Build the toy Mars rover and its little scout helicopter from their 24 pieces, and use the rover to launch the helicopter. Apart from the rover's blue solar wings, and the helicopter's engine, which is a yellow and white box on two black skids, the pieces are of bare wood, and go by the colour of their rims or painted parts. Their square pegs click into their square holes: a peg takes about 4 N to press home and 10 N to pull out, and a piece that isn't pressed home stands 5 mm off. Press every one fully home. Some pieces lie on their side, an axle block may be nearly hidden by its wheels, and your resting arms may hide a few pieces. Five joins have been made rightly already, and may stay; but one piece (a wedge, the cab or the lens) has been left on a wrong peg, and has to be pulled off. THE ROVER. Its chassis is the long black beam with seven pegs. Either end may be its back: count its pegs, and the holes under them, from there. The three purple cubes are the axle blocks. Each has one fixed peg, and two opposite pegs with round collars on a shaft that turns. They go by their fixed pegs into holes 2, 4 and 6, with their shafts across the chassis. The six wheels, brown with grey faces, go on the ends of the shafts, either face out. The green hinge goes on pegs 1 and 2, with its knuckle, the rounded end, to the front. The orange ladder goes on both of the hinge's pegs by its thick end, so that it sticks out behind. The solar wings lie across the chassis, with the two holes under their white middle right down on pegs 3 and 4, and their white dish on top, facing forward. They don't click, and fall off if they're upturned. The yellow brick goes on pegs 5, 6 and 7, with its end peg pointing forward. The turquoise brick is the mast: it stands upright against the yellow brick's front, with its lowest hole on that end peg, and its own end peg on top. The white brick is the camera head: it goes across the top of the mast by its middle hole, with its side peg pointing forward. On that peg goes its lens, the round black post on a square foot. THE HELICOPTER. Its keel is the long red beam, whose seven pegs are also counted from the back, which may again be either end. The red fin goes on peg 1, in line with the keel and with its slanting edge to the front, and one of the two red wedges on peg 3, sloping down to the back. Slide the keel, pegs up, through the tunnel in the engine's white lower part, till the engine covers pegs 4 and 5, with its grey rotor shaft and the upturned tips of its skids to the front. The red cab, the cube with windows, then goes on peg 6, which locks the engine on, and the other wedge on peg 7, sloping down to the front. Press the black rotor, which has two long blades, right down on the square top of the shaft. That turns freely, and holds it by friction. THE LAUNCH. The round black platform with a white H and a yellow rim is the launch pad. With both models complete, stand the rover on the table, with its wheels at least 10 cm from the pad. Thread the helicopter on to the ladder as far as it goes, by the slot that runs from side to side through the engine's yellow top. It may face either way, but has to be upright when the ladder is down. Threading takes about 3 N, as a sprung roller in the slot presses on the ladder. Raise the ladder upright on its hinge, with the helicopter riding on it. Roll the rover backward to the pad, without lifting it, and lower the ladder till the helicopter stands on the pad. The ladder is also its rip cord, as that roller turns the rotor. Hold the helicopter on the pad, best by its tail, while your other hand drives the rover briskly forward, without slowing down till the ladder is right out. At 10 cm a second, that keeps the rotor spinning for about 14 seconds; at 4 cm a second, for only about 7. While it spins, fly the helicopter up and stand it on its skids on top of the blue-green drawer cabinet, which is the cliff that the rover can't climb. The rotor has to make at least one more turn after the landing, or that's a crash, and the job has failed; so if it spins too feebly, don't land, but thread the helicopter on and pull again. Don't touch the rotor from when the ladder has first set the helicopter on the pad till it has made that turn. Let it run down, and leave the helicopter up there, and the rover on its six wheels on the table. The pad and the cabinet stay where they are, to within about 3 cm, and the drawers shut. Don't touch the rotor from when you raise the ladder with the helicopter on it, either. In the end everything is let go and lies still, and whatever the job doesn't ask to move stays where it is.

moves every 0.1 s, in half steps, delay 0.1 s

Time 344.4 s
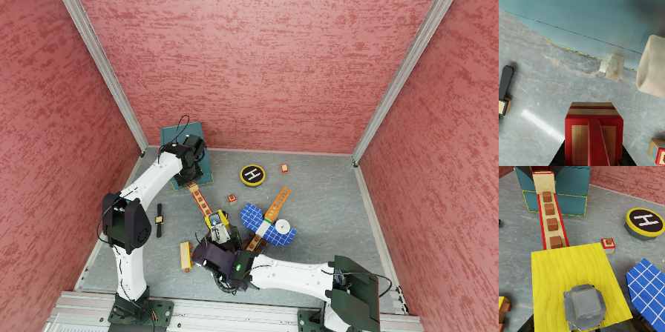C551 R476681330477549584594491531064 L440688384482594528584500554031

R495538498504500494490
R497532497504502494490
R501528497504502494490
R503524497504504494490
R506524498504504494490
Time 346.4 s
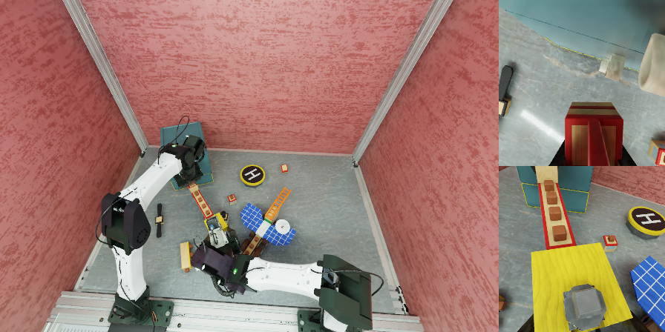C551 R476686330478548585594487531064 L440689383482594528584500554031

L513516506505500496490
L517504515510500494490
L517502515510500494490
L517494515511500496490
L517486515511500496490
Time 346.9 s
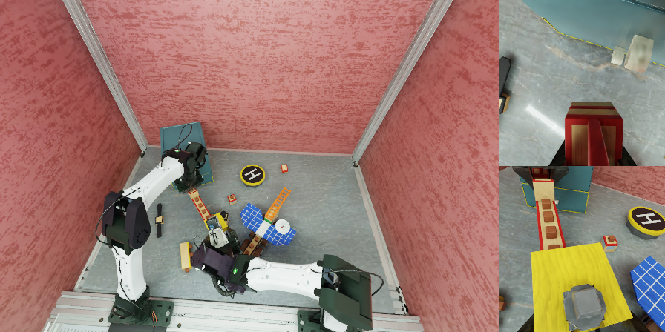C551 R476686330478548585594487531064 L440695380481595524584503554031

L515484516511500496490
L512484515511500496490
L510484513509500496490
L510484513509500496490
L509484512507500497490
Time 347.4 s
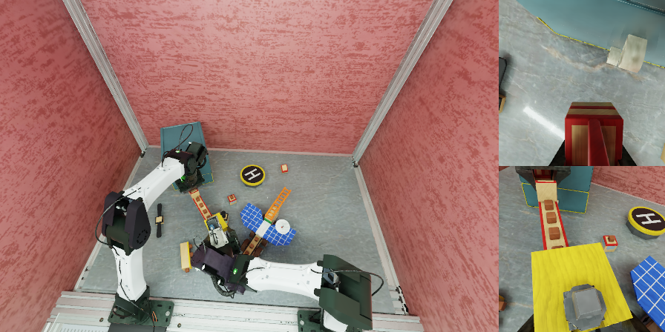C551 R476686330478548585594487531064 L441695381482595526584501554031

L506488510507500497490
L505490509
L502492506
L501496504
hold
